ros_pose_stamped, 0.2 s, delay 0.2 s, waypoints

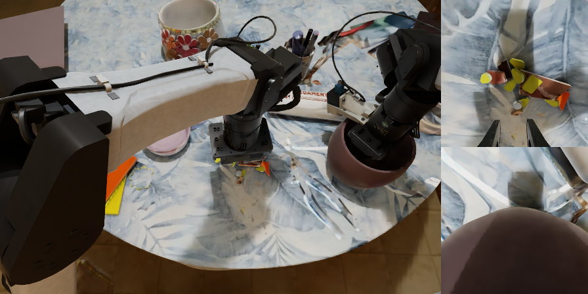R 311 -258 57, -1 0 -100, 63 -77 -1, 18. L 289 -12 56, 0 1 -100, 17 -99 -1, 27. Camera 54 6 556, 46 3 -89, 3 -100 -1
right_pose: {position: {x: 0.3107, y: -0.2576, z: 0.0572}, orientation: {x: -0.942, y: -0.337, z: 0.005, w: 0.002}}
right_gripper: {position: 0.0179}
left_pose: {position: {x: 0.2892, y: -0.0122, z: 0.0563}, orientation: {x: -0.996, y: -0.085, z: 0.000, w: 0.007}}
left_gripper: {position: 0.0271}

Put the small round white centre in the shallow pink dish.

right_pose: {position: {x: 0.3107, y: -0.2576, z: 0.0572}, orientation: {x: -0.942, y: -0.336, z: 0.004, w: -0.004}}
right_gripper: {position: 0.0000}
left_pose: {position: {x: 0.2858, y: -0.0140, z: 0.0504}, orientation: {x: -0.996, y: -0.086, z: 0.008, w: 0.009}}
left_gripper: {position: 0.0264}
